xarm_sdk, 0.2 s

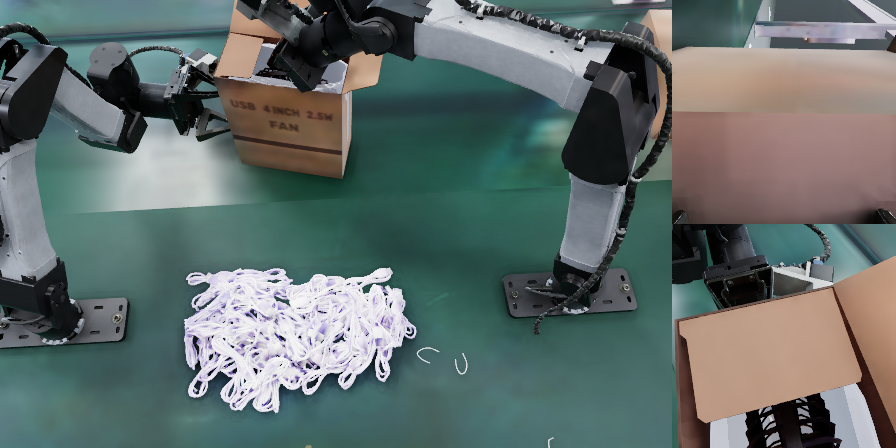R 298 37 238, 34 66 -67, 89 -45 1, 0. L 323 132 111, -19 -98 0, 2 -1 100, 85. Camera -235 -30 809, 43 -1 -90, -6 -100 -2
right.set_servo_cartesian([298.5, 36.9, 237.9, 179.5, -47.6, 63.4])
right.set_gripper_position(0)
left.set_servo_cartesian([323.4, 131.6, 111.1, 90.2, 1.1, -11.0])
left.set_gripper_position(774)

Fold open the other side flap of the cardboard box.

right.set_servo_cartesian([302.4, 50.0, 224.6, 180.1, -48.1, 62.4])
left.set_servo_cartesian([323.4, 131.6, 111.2, 90.2, 1.1, -11.0])
left.set_gripper_position(782)
